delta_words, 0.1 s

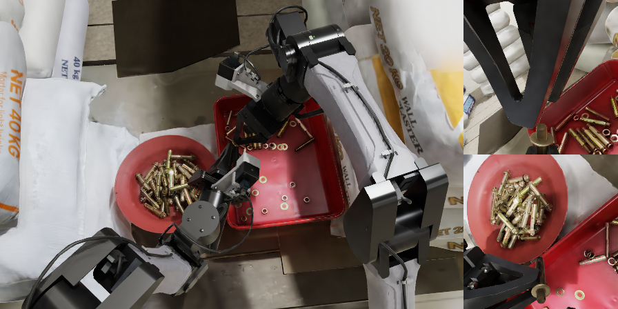R 12 662 367, -54 84 -9, 50 40 77, 36. L -12 700 350, 27 0 96, 83 51 -24, 9. Camera 934, -1 90 44, 100 2 0

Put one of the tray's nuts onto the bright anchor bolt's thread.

R right 25 up 10 near 5 cw 2 tipright 1 open 1 L right 0 close 9
